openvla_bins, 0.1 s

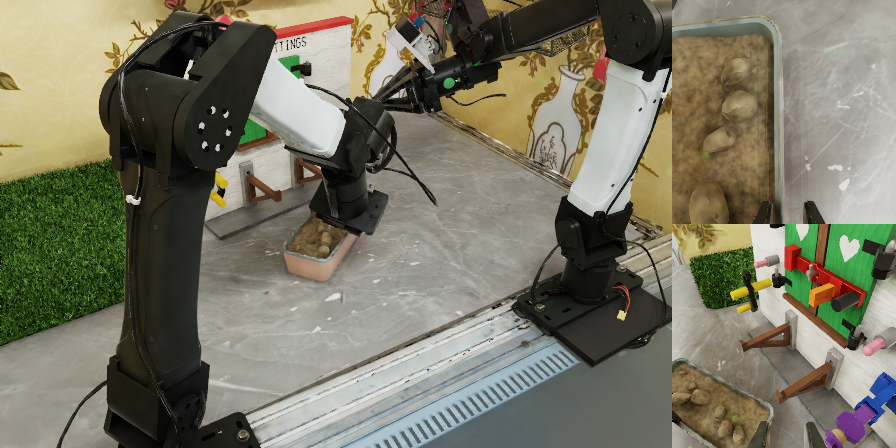R 77 -207 900, -94 33 14, -7 -56 83, 19. L 26 3 853, 9 40 91, 90 36 -24, 18. Camera 545, 0 -83 -56

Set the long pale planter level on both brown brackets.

128 128 128 128 128 128 52 128 129 130 128 128 128 47
